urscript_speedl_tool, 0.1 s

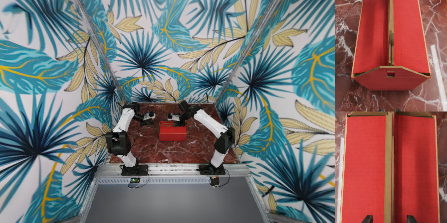R 70 679 408, -53 85 1, 0 -1 100, 32. L -115 665 410, 76 65 0, -1 1 -100, 9. Camera 890, 1 78 63, 100 -2 0

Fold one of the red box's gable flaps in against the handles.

speedl(in_tool([-0.017, 0.000, 0.027, 0.00, 0.00, 0.00]), a=5) # right
rq_move(167) # right
speedl(in_tool([0.000, 0.000, 0.000, 0.00, 0.00, 0.00]), a=5) # left
rq_move(232) # left
